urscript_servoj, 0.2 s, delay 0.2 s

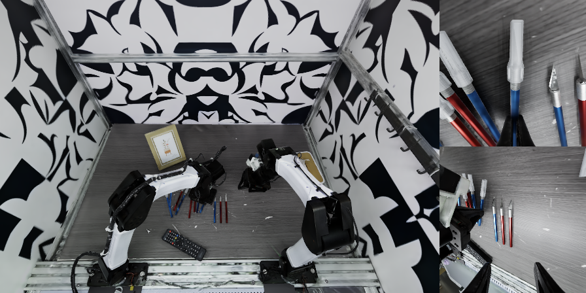R joints 13 90 70 -63 -28 14, 273 -162 129, -1 48 -88, -1 -88 -48, 46. L joints -48 120 88 -54 0 -27, 268 7 17, 2 -2 -100, -35 -94 2, 7. Camera -121 -45 885, 63 -2 -78, -2 -100 1
servoj([0.2294, 1.5774, 1.2209, -1.1005, -0.4881, 0.2526]) # right
rq_move(134) # right
servoj([-0.8427, 2.0996, 1.5302, -0.9483, 0.0055, -0.4717]) # left
rq_move(237) # left

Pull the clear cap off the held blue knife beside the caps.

rq_move(132) # right
servoj([-0.8261, 1.9977, 1.6049, -1.1052, 0.0826, -0.5088]) # left
rq_move(255) # left
